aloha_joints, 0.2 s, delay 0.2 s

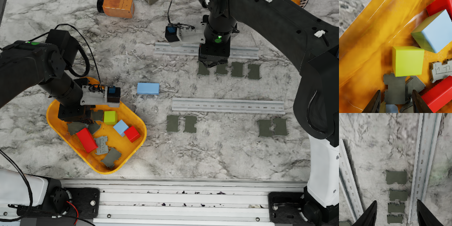R joints 31 123 107 -69 -5 -55, 366 -65 79, 2 11 -99, 100 -7 1, 54. L joints -7 92 52 -57 12 79, 223 241 29, -14 -18 -97, -99 -6 15, 43. Camera 7 -6 712, 30 6 -95, 2 -100 -5
[-0.126, 1.614, 0.913, -0.988, 0.202, 1.374, 0.47, 0.539, 2.151, 1.867, -1.204, -0.093, -0.954, 0.59]

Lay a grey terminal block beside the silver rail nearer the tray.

[-0.142, 1.618, 0.892, -0.942, 0.206, 1.356, 0.48, 0.539, 2.151, 1.867, -1.204, -0.093, -0.954, 0.59]
